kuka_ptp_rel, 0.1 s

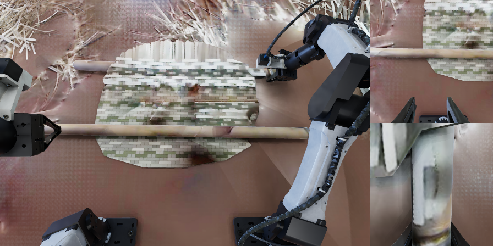R joints -18 148 132 -66 -22 -105, 522 -329 28, 23 32 -92, 97 -6 23, 40. L joints 22 56 69 -77 10 20, 197 278 243, 47 0 -88, 0 -100 0, 42. Camera 59 6 564, 43 -1 -90, -1 -100 1

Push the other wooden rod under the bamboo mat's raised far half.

R: PTP_REL {A1 0.03, A2 -0.35, A3 -0.65, A4 0.43, A5 0.00, A6 0.06}
R: GRIP(0.0)
L: GRIP(41.7)
